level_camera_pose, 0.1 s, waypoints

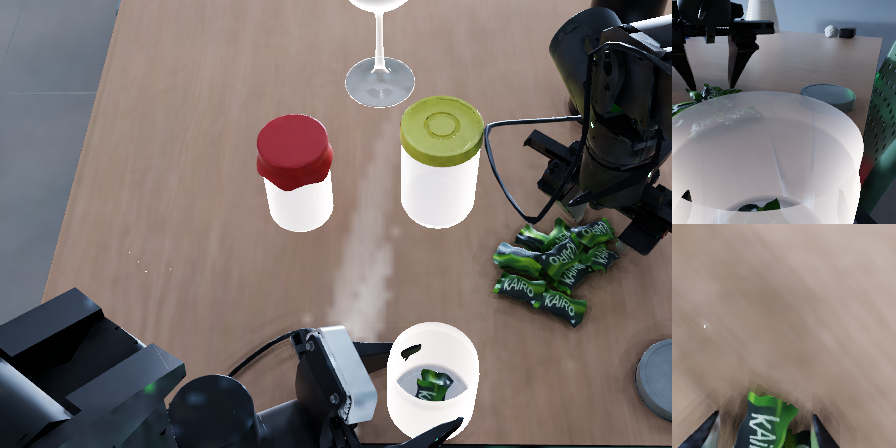R 214 690 485, 10 99 12, 72 1 -69, 44. L 39 669 317, 92 3 39, 39 1 -92, 69. Camera 705, -4 81 59, 100 5 0
R553673371510599512572501431044 L510667329592503539539501408069

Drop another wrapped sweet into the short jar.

R553673371510599512572501431045 L510667329592503539539501408028
